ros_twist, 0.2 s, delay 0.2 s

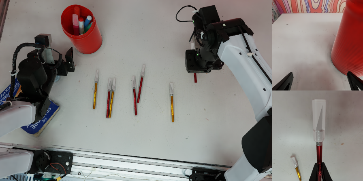R 361 -176 67, -4 -1 -100, 14 -99 0, 7. L 378 304 57, 89 4 -45, 4 -100 -1, 93. Camera 140 4 746, 18 2 -98, 11 -99 0

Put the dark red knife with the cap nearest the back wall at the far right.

right_twist: {linear: {x: 0.103, y: -0.188, z: -0.058}, angular: {x: 0.01, y: -0.02, z: -0.26}}
right_gripper: {position: 0.000}
left_twist: {linear: {x: 0.000, y: 0.000, z: 0.000}, angular: {x: 0.00, y: 0.00, z: 0.00}}
left_gripper: {position: 0.093}
